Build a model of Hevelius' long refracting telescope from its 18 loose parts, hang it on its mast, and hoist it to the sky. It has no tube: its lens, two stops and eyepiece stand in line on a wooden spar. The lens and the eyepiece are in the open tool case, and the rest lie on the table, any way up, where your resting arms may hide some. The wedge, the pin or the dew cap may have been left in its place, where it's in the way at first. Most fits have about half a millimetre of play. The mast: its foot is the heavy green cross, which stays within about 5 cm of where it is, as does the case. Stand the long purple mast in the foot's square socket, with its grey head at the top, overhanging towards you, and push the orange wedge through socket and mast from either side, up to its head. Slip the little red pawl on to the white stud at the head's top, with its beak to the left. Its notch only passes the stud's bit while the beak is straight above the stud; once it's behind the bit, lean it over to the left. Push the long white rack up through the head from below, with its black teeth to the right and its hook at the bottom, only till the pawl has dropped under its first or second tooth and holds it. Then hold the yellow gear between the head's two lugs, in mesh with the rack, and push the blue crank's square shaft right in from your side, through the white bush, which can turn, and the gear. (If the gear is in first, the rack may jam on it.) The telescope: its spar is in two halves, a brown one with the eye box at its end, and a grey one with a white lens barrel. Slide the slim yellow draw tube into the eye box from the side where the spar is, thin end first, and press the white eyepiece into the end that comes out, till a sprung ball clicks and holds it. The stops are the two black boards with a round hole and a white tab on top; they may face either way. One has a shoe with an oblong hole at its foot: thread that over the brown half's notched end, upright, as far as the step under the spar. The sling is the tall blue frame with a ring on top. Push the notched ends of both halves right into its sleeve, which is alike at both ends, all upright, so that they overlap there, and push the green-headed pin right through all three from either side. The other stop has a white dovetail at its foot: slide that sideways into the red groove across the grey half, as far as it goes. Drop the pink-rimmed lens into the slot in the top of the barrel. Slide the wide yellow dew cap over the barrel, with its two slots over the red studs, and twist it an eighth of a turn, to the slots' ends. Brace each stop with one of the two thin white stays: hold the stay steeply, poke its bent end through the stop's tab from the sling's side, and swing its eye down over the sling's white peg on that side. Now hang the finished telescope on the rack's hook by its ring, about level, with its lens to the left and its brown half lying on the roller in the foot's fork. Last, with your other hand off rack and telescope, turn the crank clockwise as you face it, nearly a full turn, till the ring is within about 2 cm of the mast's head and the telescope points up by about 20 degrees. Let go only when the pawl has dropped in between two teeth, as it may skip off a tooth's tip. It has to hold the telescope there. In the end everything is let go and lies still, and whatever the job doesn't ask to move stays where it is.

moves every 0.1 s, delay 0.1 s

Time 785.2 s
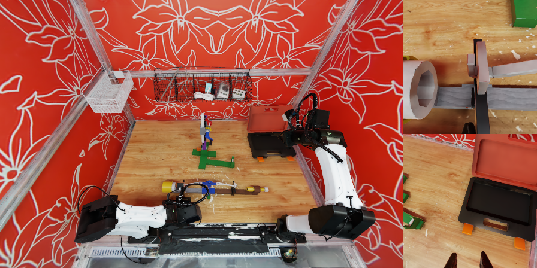C550 R594650376480573565596500529020 L474713327498561579600504500000

L507501500498502497500
L507500500499502497500
L507500500499501497500
L507500500499501497500
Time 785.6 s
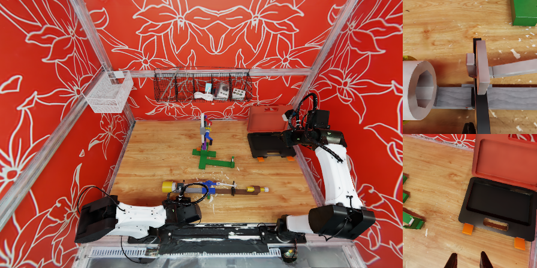C550 R594650376480573565596500529020 L474713327498561579600504499000

L506500500499501497500
L506499500
L505499500
L504499499
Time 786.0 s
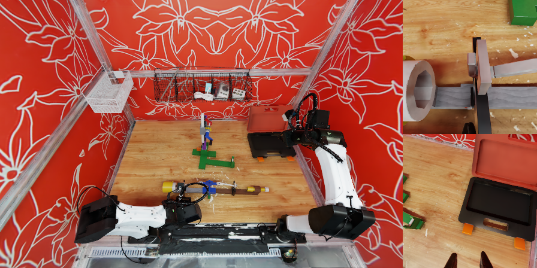C550 R594650376480573565596500529020 L475713327499562578600503498000

L503499500
L502499500
hold
hold
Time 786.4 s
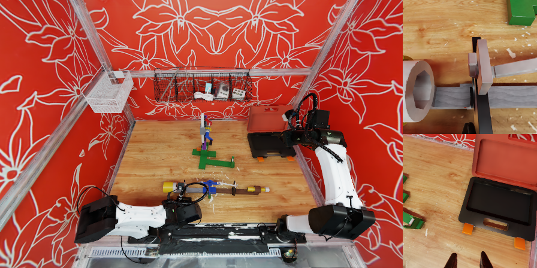C550 R594650376480573565596500529020 L475713327500562578600502498000

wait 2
L500495495
L501492489
L503487487
L504484487
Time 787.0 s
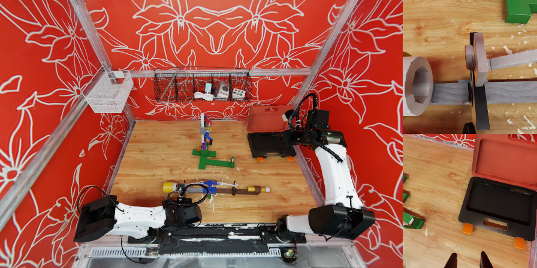C550 R594650376480573565596500529020 L478712325504563577600500495000

L497488493501497503500
L488495497502496506500
L483499501502496507500
L486499501503497507500
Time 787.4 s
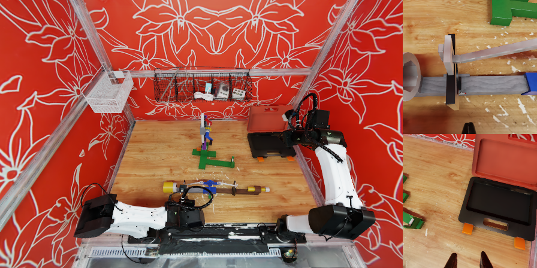C550 R594650376480573565596500529020 L480709323505564577600496496000

L488498502503498507500
L489498502503498506500
L490497502503498506500
L493497502502499504500
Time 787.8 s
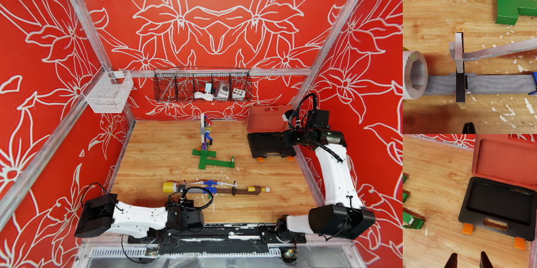C550 R594650376480573565596500529020 L478709323502563577600499498000

L496497501502500503500
L498498501
hold
hold
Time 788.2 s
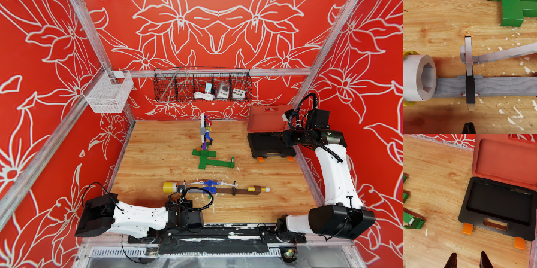C550 R594650376480573565596500529020 L477709323500562579600502498000

hold
hold
L502500500499500499520
L502500500499500499520
L501500500499500499514
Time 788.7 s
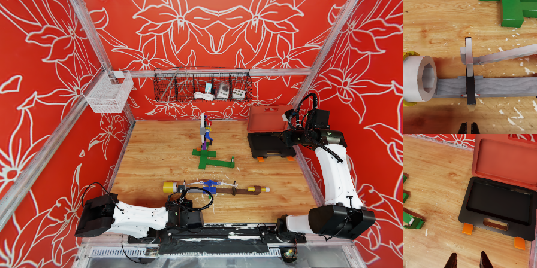C550 R594650376480573565596500529020 L477709323500562579600502498019

hold
hold
L500502499
L500505505499499501500
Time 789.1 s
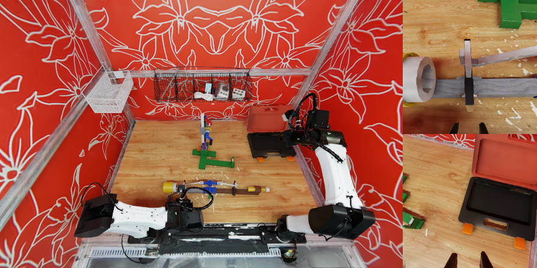C550 R594650376480573565596500529020 L477708323501562579600501498019

L499507510499498501500
L499507510
L500509509
L500511507499500501500
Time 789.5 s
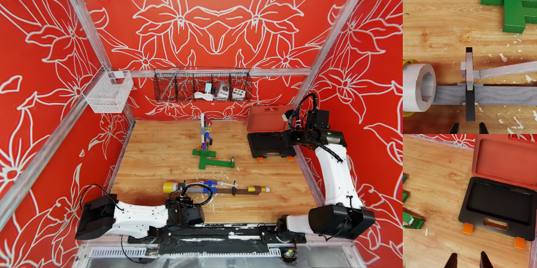C550 R594650376480573565596500529020 L478708326499561579600501500019

L498513508
L497512505
L498511505499500501500
L498511505
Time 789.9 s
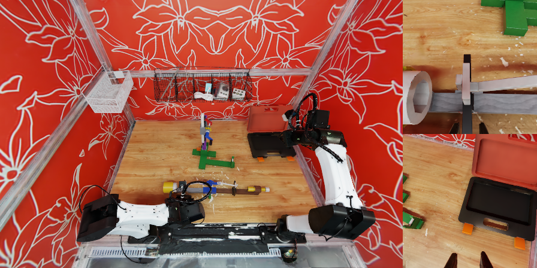C550 R594650376480573565596500529020 L478709329499561579600501501019

L497513507498499501500
L497512505
L498510502
L498509500
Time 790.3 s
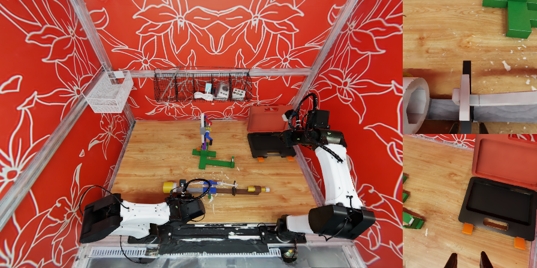C550 R594650376480573565596500529020 L478710331498561579600501502019

L497509499
L496509499
L495509499
L496507499
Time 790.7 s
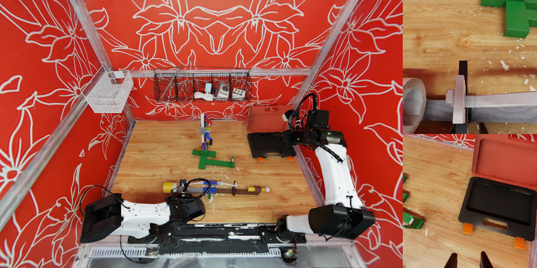C550 R594650376480573565596500529020 L478712331498562579600501502019

L498504499
hold
hold
hold
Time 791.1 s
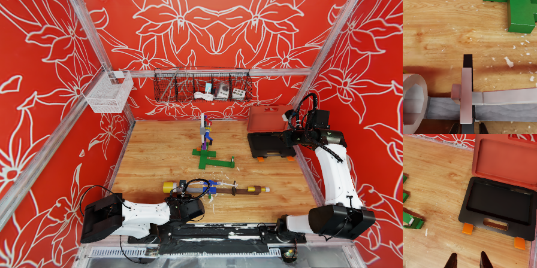C550 R594650376480573565596500529020 L477713330498562578600502502019

L500500500500500500481
L500500500500500500480
L500500500500500500494
L499500500500500500495
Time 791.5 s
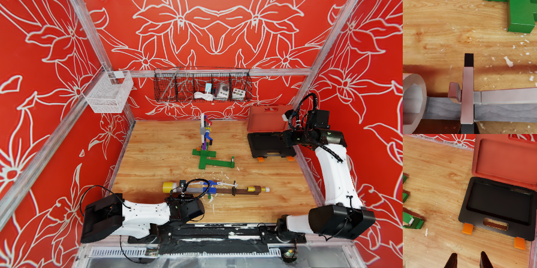C550 R594650376480573565596500529020 L477713330498562578600501502006

L499500500500500500495
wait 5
L499500501
L499500502
L499500502
L500500502
L500500502
L500500503
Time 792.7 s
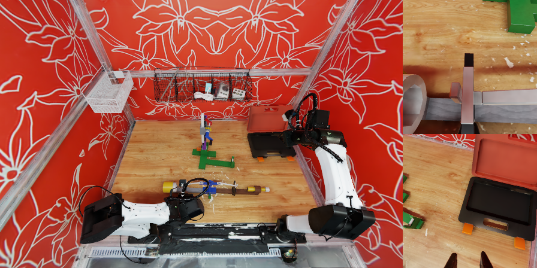C550 R594650376480573565596500529020 L477713331498562578600501501006

L500500502
hold
hold
hold
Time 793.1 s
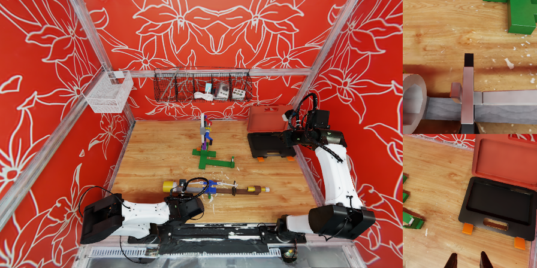C550 R594650376480573565596500529020 L477713331498562578600501501006

L500500501499499500515
L500500501499499500515
L500500500499500500512
L502499499
L502499499
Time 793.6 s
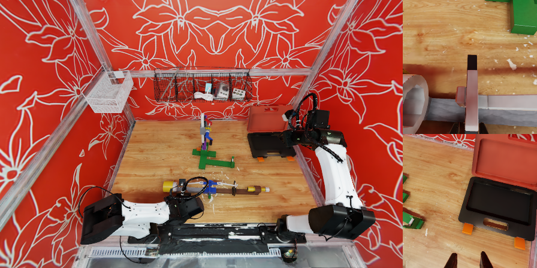C550 R594650376480573565596500529020 L477713332497563578600501502019

L502499500
L502493491
L503487482
L505481474
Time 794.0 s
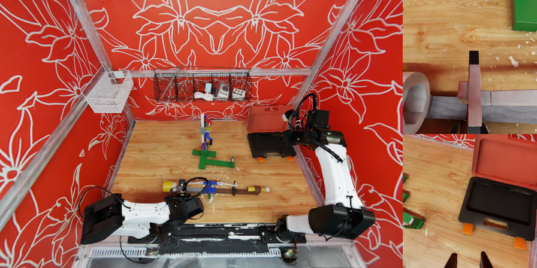C550 R594650376480573565596500529020 L477713329498564576600504500019

L504477471503497499500
L506478464507493501500
L509480458511490503500
L520479462518492507500
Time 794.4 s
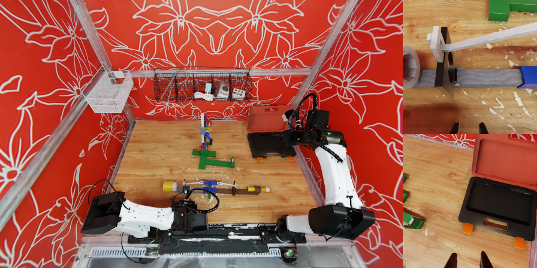C550 R594650376480573565596500529020 L485708316501564577600504496019

L526477470523494510500
L535475490527498506500
L542477505529502504500
L539482521527503496500
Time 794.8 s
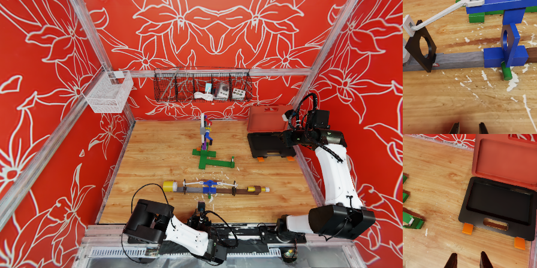C550 R594650376480573565596500529020 L499706307494547588599514499019

L537486529524503490500
L526489533518502488500
L522492531513502488500
L515493520509503492500
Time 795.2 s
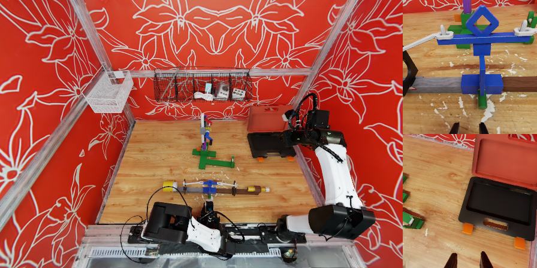C550 R594650376480573565596500529020 L507705316497533594600504502019

L508494511507503497500
L506491504506503498500
L504490502505503499500
L501491502504502500500
